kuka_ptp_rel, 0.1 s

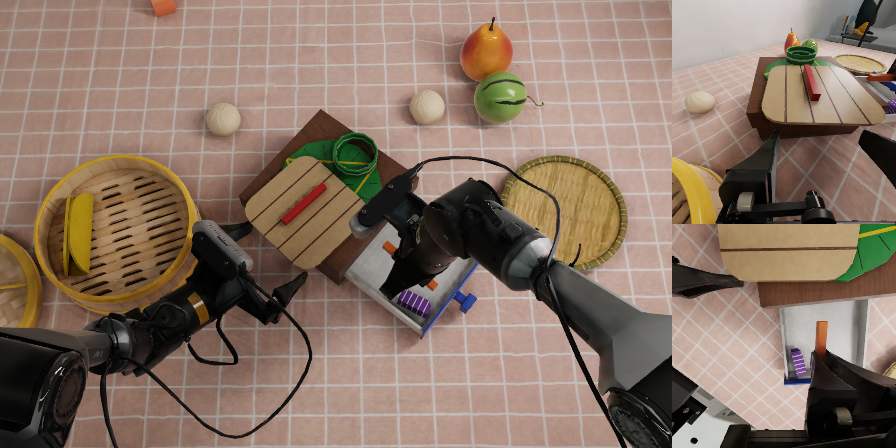R joints 33 101 -69 4 53 -13, 302 -90 90, 10 13 -99, 69 -72 -2, 9. L joints -16 106 -28 38 -52 -10, 337 93 60, 61 -66 -43, -73 -68 0, 99. Camera 16 7 941, 38 0 -93, -5 -100 -2

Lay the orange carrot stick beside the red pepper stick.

R: PTP_REL {A1 0.64, A2 -0.21, A3 -0.47, A4 -0.61, A5 0.11, A6 4.93}
R: GRIP(4.3)
L: GRIP(99.1)
